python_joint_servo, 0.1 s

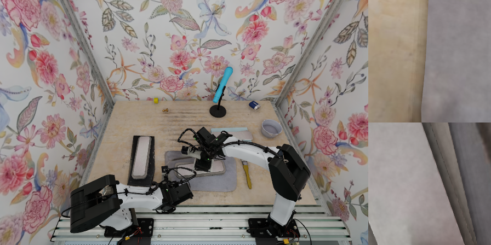R joints 45 106 75 -41 -10 -31, 270 4 69, 10 33 -94, 98 -22 3, 64. L joints -67 80 26 -24 -39 -73, 180 152 17, 65 10 -75, 17 -98 2, 38. Camera -124 67 863, 64 1 -77, 0 -100 -1
right.servo_j([0.785, 1.855, 1.307, -0.712, -0.166, -0.548])
right.gripper.move(0.064)
left.servo_j([-1.164, 1.392, 0.452, -0.416, -0.684, -1.271])
left.gripper.move(0.038)

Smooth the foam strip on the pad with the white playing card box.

right.servo_j([0.880, 2.047, 1.591, -0.818, -0.124, -0.507])
right.gripper.move(0.053)
left.servo_j([-1.171, 1.410, 0.423, -0.398, -0.706, -1.277])
